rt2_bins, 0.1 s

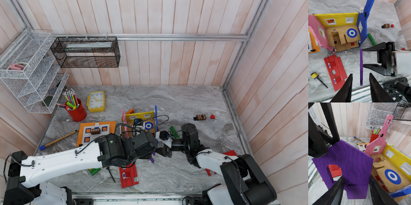R 230 -61 146, 16 96 -23, 99 -15 8, 50. L 188 -26 212, 55 -27 -79, -16 -96 22, 37. Camera -124 -62 877, 64 -1 -77, -1 -100 0

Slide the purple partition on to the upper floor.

0 128 128 128 128 128 128 149 129 128 128 129 127 128 151
